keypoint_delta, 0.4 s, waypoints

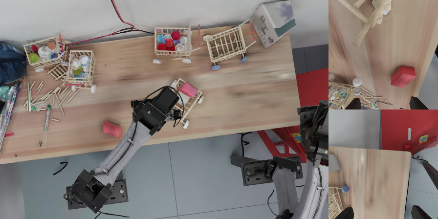R 448 1247 61, 19 91 35, 19 32 -93, 68. L -69 1325 76, -22 97 13, 7 14 -99, 59. Camera 1474, 1 100 7, 100 -1 0

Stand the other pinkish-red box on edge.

R500500500499499504500502495 L449575459425475514491489515
